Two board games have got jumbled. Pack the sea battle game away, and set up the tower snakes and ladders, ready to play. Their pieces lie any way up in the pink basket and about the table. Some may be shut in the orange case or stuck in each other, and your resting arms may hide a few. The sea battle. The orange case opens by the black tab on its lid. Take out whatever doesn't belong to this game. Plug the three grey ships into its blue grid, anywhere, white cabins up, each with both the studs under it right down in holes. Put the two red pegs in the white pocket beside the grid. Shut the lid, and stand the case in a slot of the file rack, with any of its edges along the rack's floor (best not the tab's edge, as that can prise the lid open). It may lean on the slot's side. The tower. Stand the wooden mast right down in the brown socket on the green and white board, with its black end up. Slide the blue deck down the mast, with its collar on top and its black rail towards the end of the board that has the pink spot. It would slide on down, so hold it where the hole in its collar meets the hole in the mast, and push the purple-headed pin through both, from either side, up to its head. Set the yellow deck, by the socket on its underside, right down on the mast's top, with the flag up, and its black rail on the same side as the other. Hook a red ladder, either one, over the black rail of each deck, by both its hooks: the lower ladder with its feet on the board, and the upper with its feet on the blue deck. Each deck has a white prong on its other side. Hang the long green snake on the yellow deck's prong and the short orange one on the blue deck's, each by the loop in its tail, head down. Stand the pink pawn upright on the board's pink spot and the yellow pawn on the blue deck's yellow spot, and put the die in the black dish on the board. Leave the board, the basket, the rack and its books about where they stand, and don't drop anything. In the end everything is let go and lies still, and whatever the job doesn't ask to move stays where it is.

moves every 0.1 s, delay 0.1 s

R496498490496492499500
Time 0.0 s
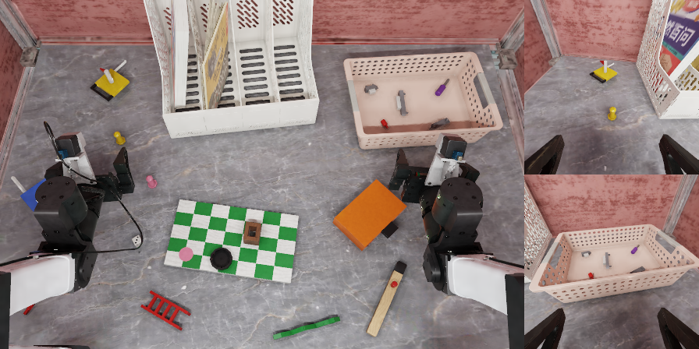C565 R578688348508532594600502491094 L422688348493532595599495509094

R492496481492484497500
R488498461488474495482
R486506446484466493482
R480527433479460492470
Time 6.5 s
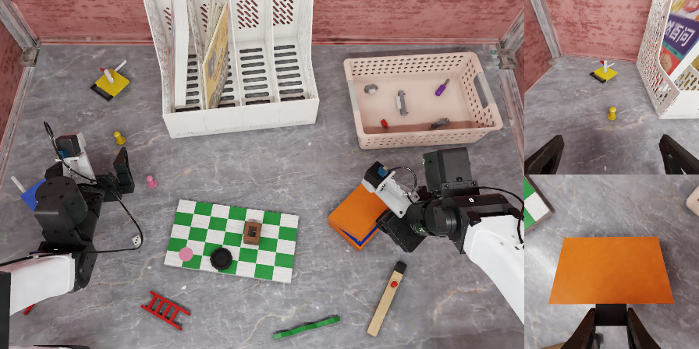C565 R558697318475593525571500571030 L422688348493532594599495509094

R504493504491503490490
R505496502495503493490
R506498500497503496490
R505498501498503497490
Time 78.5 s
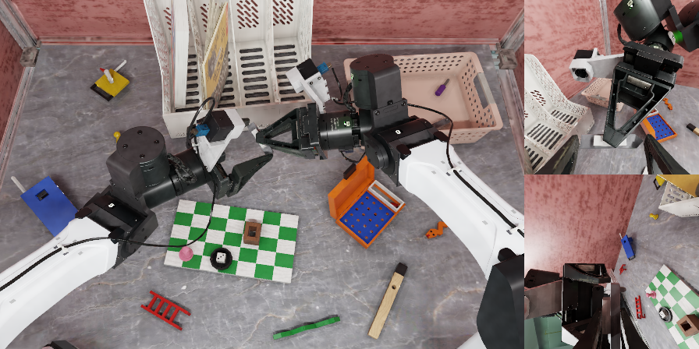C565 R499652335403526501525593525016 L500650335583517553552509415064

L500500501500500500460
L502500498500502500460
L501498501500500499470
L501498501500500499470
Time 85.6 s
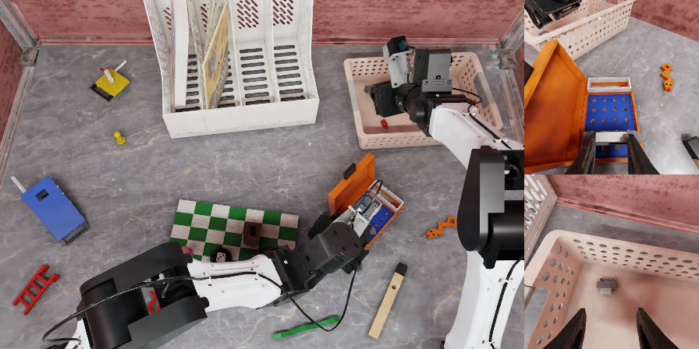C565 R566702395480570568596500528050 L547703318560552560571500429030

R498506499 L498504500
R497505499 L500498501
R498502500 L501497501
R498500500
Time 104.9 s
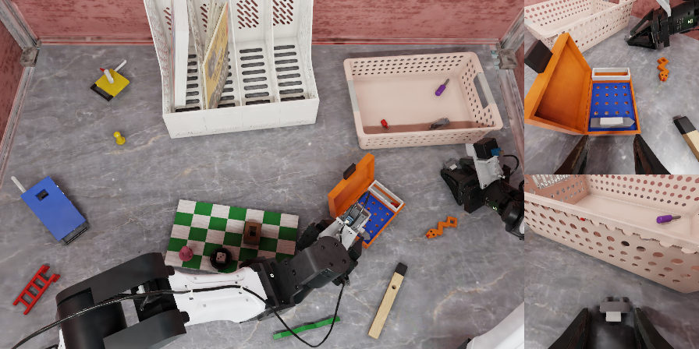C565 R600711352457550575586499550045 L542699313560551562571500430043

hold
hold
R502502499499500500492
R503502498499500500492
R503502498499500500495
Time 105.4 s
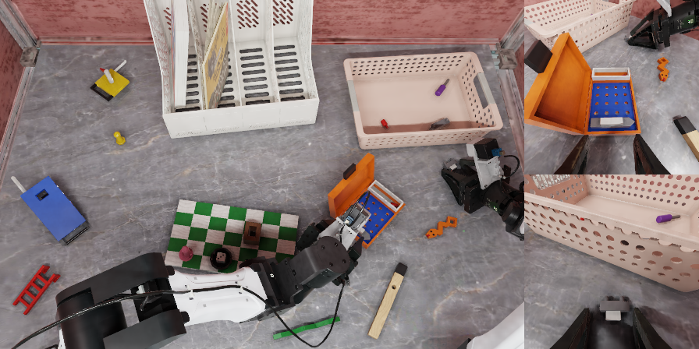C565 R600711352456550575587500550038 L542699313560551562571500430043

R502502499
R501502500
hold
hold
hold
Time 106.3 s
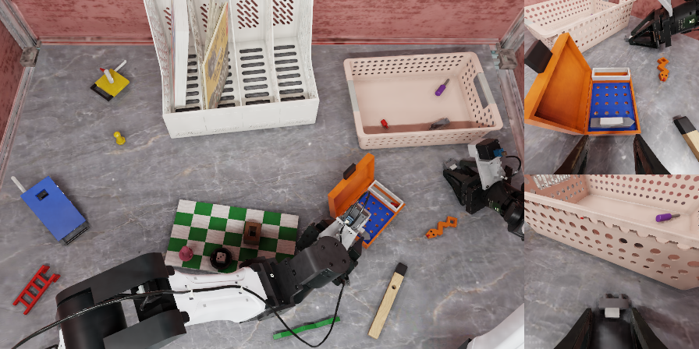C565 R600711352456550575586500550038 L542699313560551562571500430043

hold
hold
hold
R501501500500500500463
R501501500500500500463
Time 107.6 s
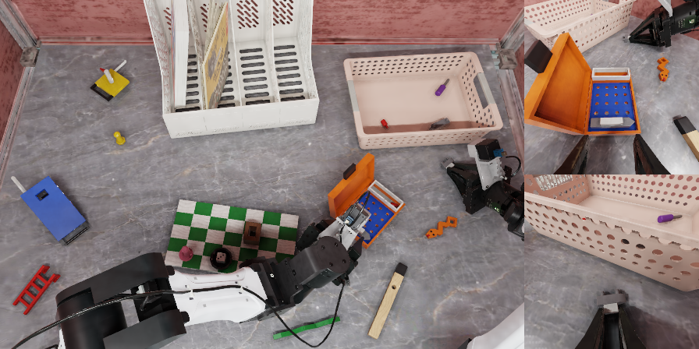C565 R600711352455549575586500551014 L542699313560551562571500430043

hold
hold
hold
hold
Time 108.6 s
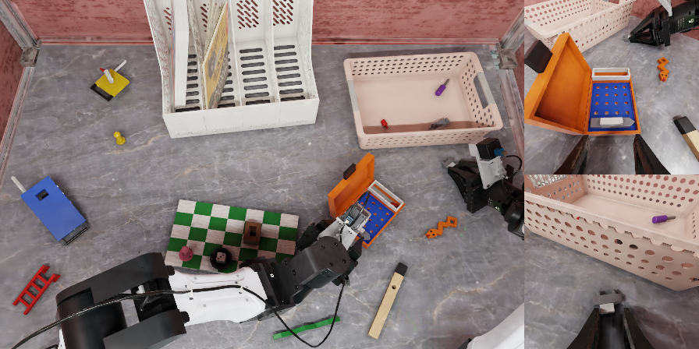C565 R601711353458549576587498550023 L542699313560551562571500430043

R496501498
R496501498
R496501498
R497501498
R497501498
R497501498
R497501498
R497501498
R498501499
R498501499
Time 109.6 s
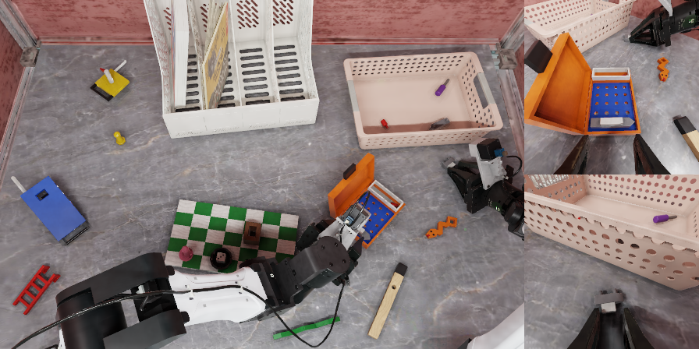C565 R601711352457549576586499550023 L542699313560551562571500430043

hold
hold
R498501500499496500500
R497501502499492500500
R496501503500488499500
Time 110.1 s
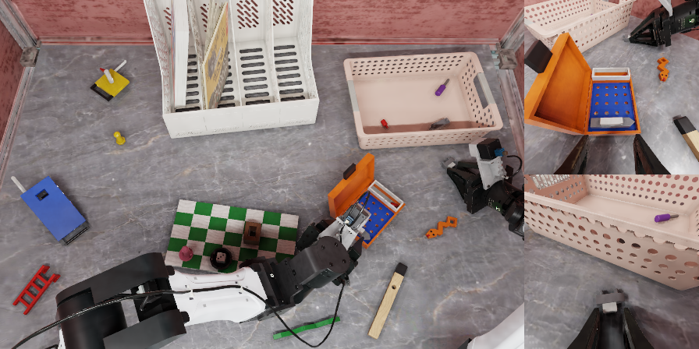C565 R601711352455550574585501552023 L542699313560551562571500430043

R496501503501486499500
R497501502502489498500
R498501501502493498500
R499500501502496497500
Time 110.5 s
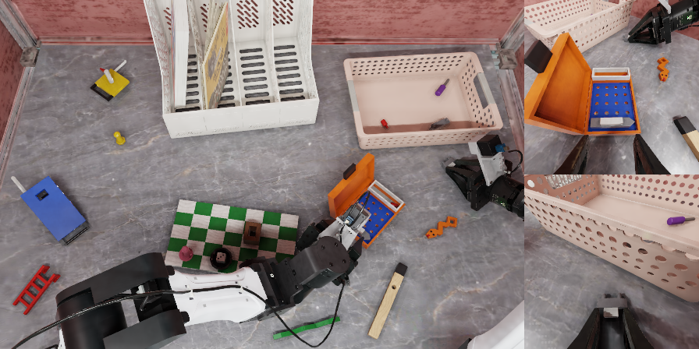C565 R600711353446550568579502561023 L542699313560551562571500430043

R500501501502498497500
R501501502502499497500
R502501503502499497500
R502501502502500497500
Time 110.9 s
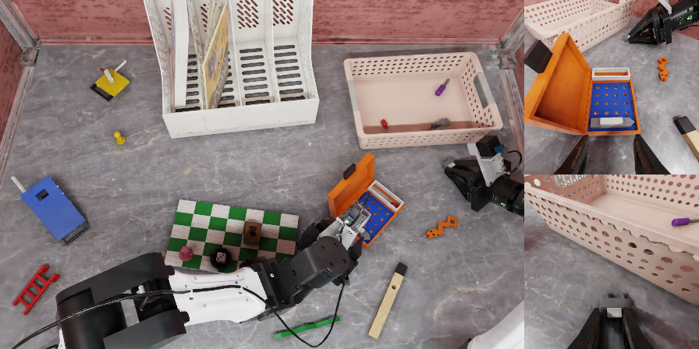C565 R599711352445550567578502562023 L542699313560551562571500430043

R503501502
R503501502
R502500502
R502500502
R502500502
R502501501
R502501502
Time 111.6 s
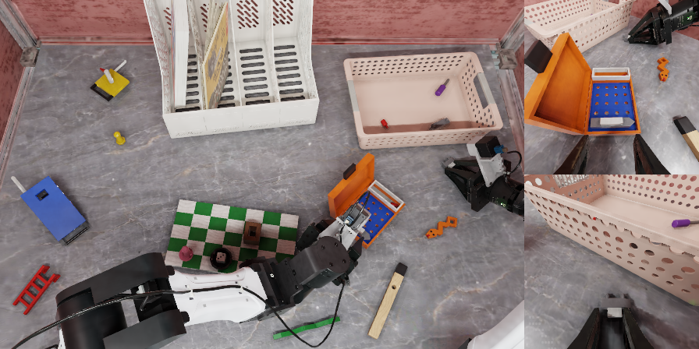C565 R599711352445549568578501562023 L542699313560551562571500430043

R503501502
R503501502500501499493
R503501502500501499493
R503501502500501499493
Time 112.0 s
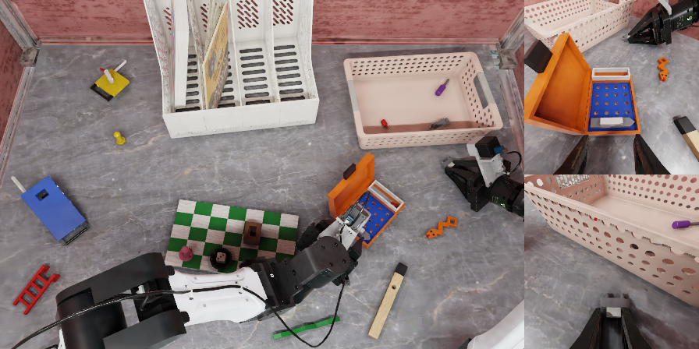C565 R599711352444548568578501563016 L542699313560551562571500430043

R504501502
R504501502
R504501502
R504501503
R504501503
R504501503
R504501503
R504501503
R504501503
R504501503499501498494
R504501503499501498494
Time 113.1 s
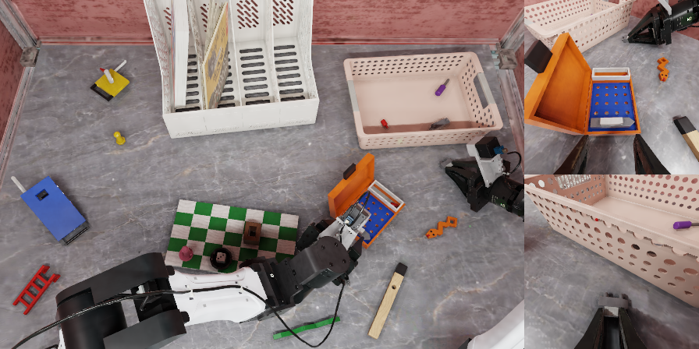C565 R599711352444548568578501563014 L542699313560551562571500430043

R504501503499501498494
R505500503
R505500503
R505500503
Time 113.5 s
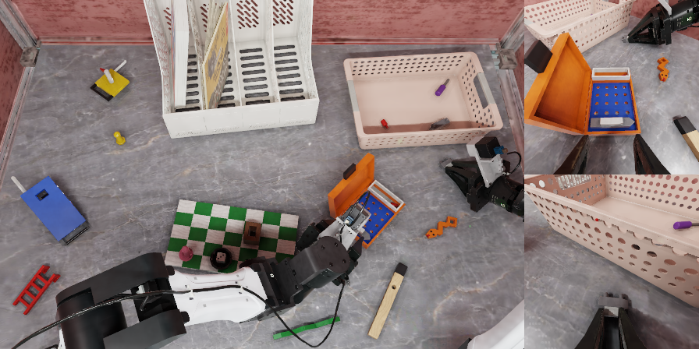C565 R599711352444548568577501563014 L542699313560551561571500430043

R504500503
R504500503
R505500503
R505500503
R505500503
R504500503
R504500503
R504500503
R505500503
R505500503
R504500503
R504500503
R504488502 L493484501497500500500
R504476501499501497490 L486468502494501501500
R498466497498494489490 L471451505491501501500
R492456494499488481490 L458434511488500499500
R484444490501480473490 L442444517485499498500
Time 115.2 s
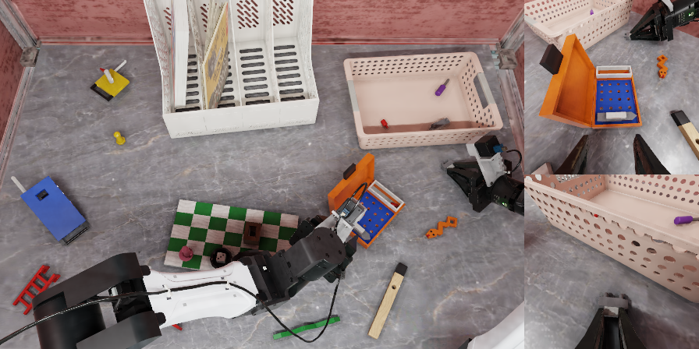C565 R600710350448558563577500564014 L536689315560555558571497430043

R475435489504473468490 L431466516482499500500
R469432486505469465490 L434500510481500503500
R468435482505467465490 L442528501480501505500
R468441479503468465490 L465532490484503505500
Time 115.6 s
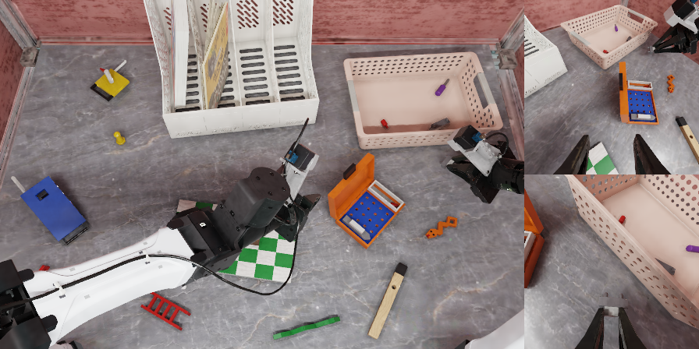C565 R592696347456575548551477583014 L516679325558561554575486435043

R469445477502469465490 L483521486489504503500
R469449477503469464490 L495504488495504500500
R470450478504469465490 L498498492497503499500
R472455479504470465490 L497498493
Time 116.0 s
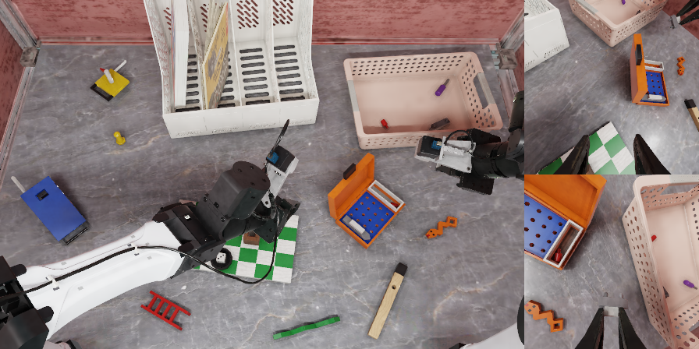C565 R582686340473590533510468594014 L512685323558567547574482435043

R473458481505471465490 L497498494
R474466482505472465490 L496497496
R475471483506472465490 L497497497
R476482486507473466490 L498499499
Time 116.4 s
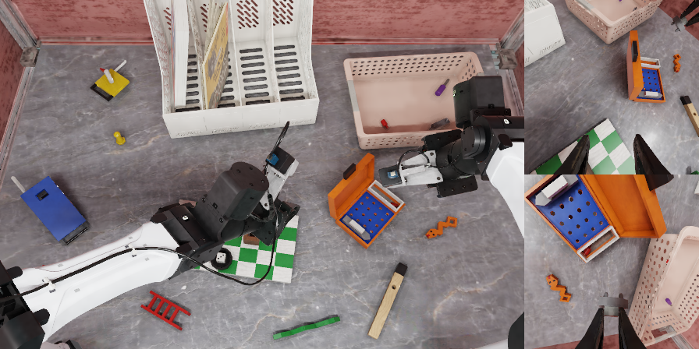C565 R571682334499597526468475591014 L512684321559567545573481434043

R477494487507473466490
R480517487506475468490
R482532491507476471490
R488533499508482480490
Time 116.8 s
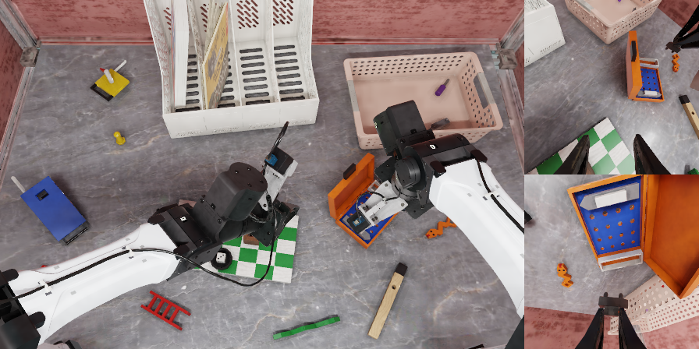C565 R564691325526593527435496576014 L512684321559567545573481434043

R490529508509488488490
R491515517510494496490
R490505518510497501490
R489501516509498505490
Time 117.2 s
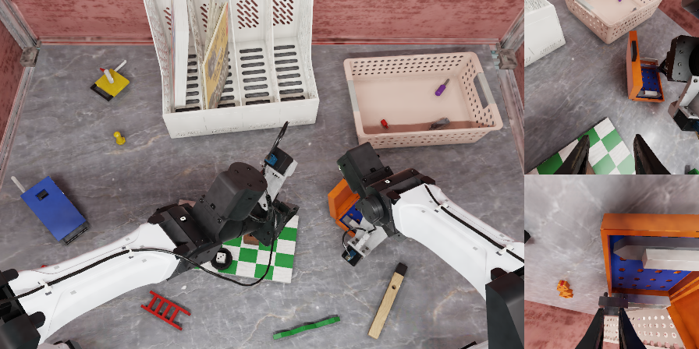C565 R564703324538588530428507569014 L511684321559567545573481434043

R488501512508498506490
R488501509506498507490
R487500507504498507490
R487500505502499508490
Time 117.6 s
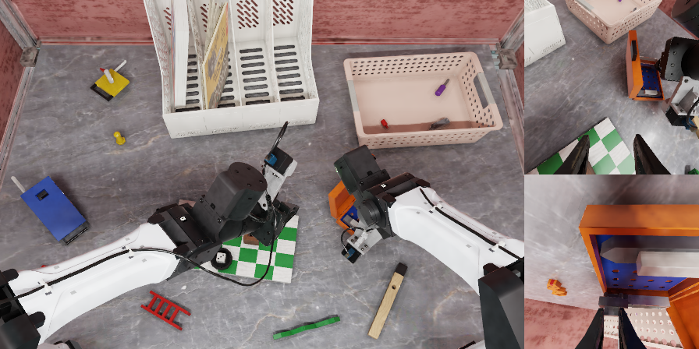C565 R565703326540585535428506569014 L511684321559567545573481434043

R488500503502499508490
R487501503501499509490
R487501503501499509490
R487500503501499509490
R488500503501499509490
R488500502501499508490
R489500502501499508490
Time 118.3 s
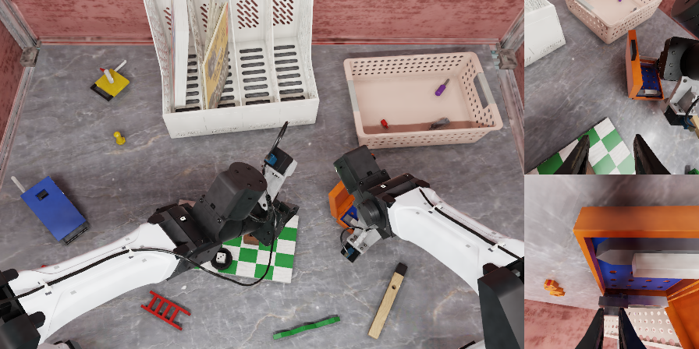C565 R562705327535587536427501568014 L511684321559567545573481434043

R496496501
R501494501
R501494500
R502494500
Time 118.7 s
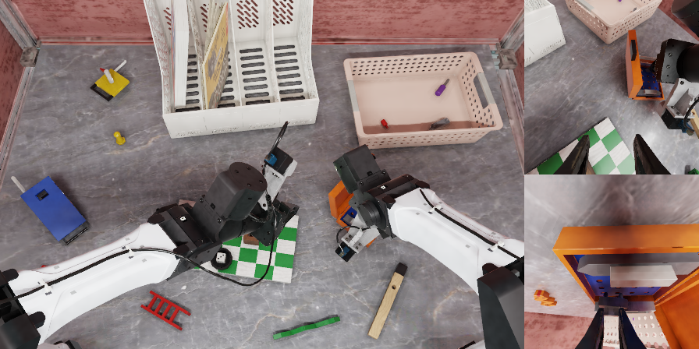C565 R561705327532588536426499568014 L511684321559567545573481434043

R502495500
R503496500
R503497500
R503498500
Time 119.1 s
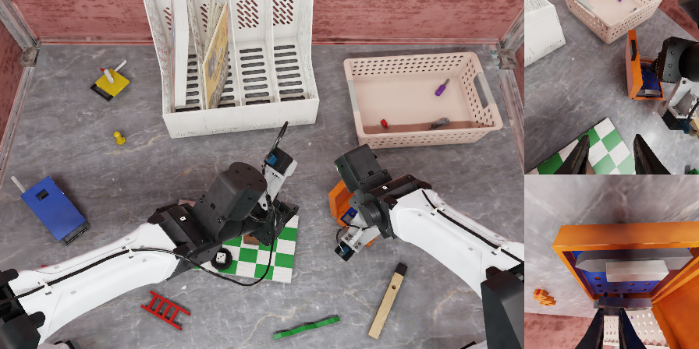C565 R561704327531588537426498568014 L511684321559567545573481434043

R503498500
R502498501
R502498501
hold
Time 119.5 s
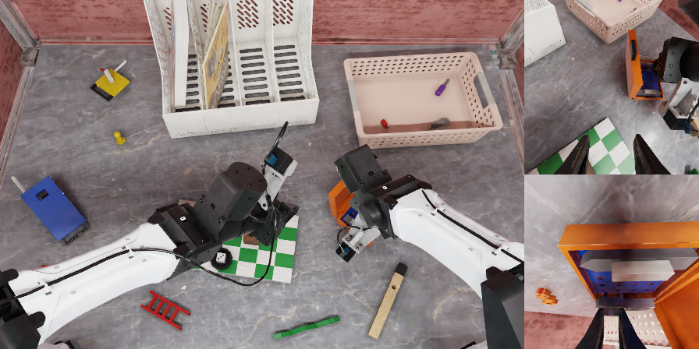C565 R561704327532587536427499568014 L511684321559567545573481434043

hold
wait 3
R500501502499498499490
R502501504498497499490
R502501504498497499490
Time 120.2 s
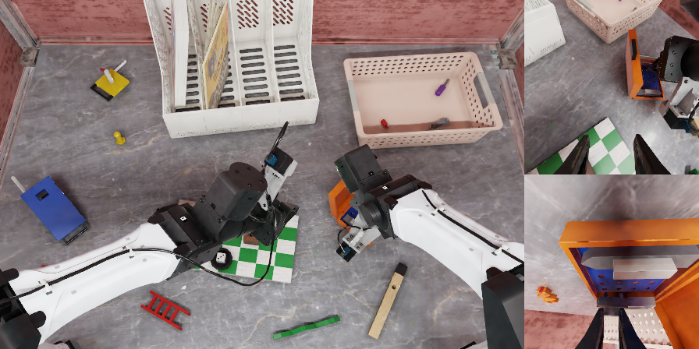C565 R562704327533587536426499568014 L511684321559567545573481434043

R500502503498497499490
R501503502
R501503501
R501503501
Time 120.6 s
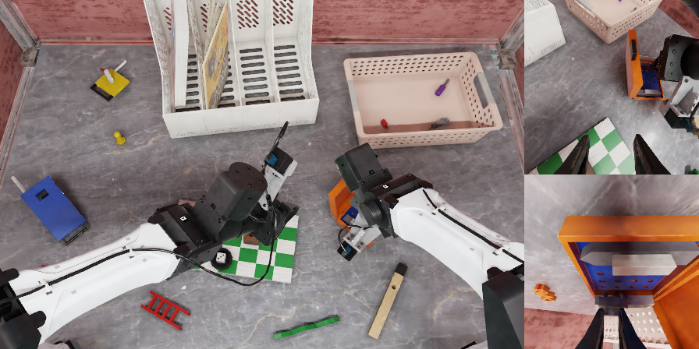C565 R562703327533587537425500566014 L511684321559567545573481434043

R500503501
R500503501
R500504500
R500504499
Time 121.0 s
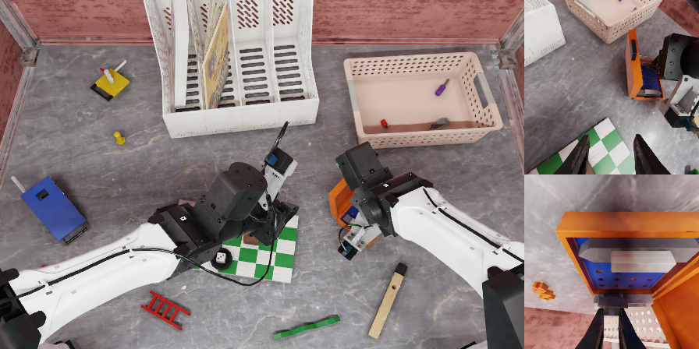C565 R562703328533587537425501566014 L511684321559567545573481434043

R500503499
hold
hold
hold
R500503499
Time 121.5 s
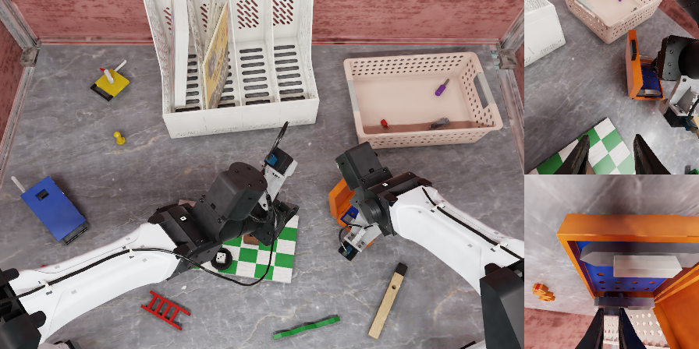C565 R562704328533587536425501566014 L511684321559567545573481434043

R501505499499500500490
R502506498498500499490
R502508498
R501505498
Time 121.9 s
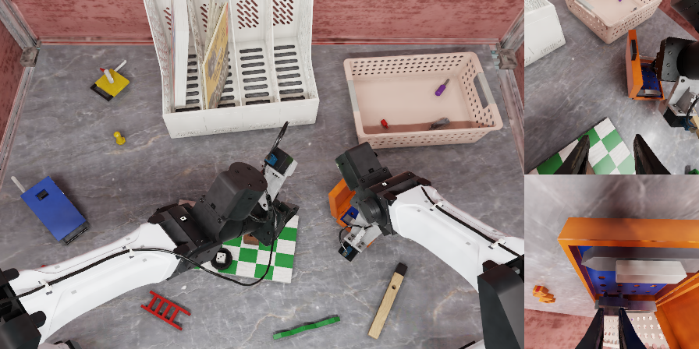C565 R562705328533588534425503566014 L511684321559567545573481434043

R500503499
R500502499
R500502499
R500502499
R500502499
R500502499
R500502499
R500502499
hold
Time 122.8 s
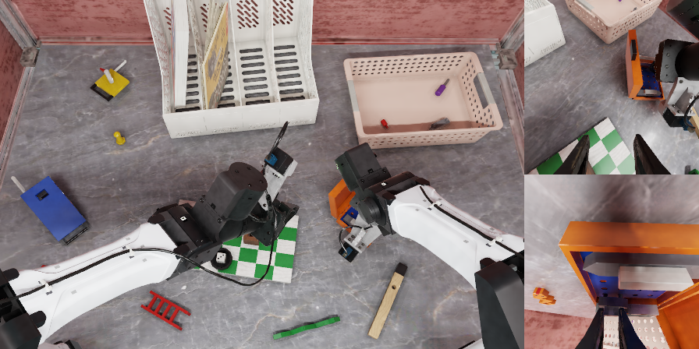C565 R562706327533588534425503566014 L511684321559567545573481434043

hold
hold
hold
hold
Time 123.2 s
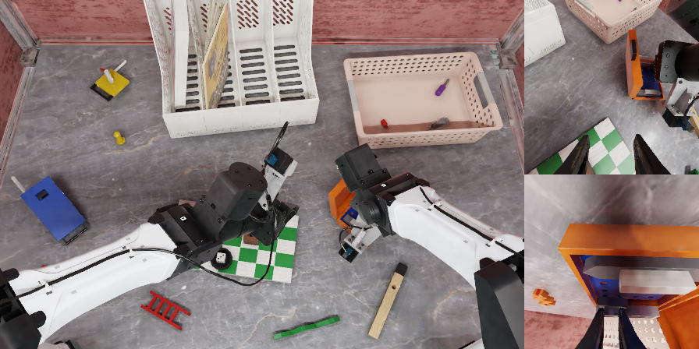C565 R562706327533588535425503566014 L511684321559567545573481434043

R501503500
R501506500500501501490
R501505501
R500503500
R500503500
R500503500
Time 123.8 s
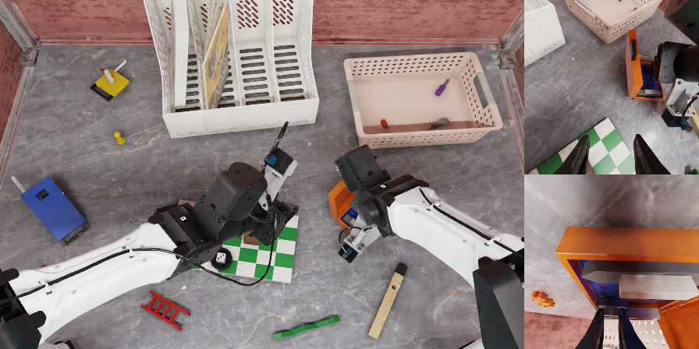C565 R562707327533588535425503566014 L511684321559567545573481434043

R500503500
R500503500
R500503499
R501503499
R501503499
R501503499
R501503499
R501503499
R501503499
R501503499499501500514
R501503499499501500512
R501502499499500500510
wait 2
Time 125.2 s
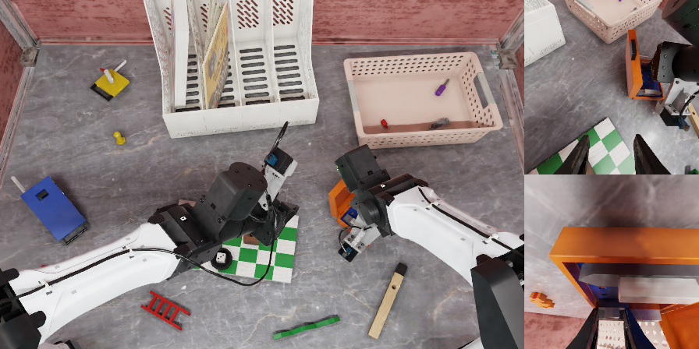C565 R563707328534587535425502566024 L511684321559567545573481434043

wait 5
R497487495499500500500
R495473491
R499458496501504498500
R504443505506508496500
R512429519514514494500
R522423525518519492500
